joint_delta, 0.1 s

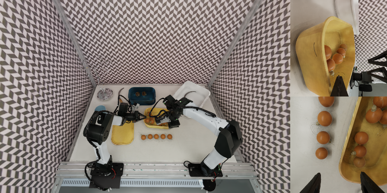R joints 37 97 82 -69 -6 -64, 253 -91 131, 1 15 -99, 98 20 4, 58. L joints -13 107 43 24 60 -41, 336 74 76, 16 -94 -31, -17 -34 92, 0. Camera -111 64 882, 63 1 -78, 1 -100 0

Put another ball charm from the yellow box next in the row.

R484588608438495374501 L500503499474490508500
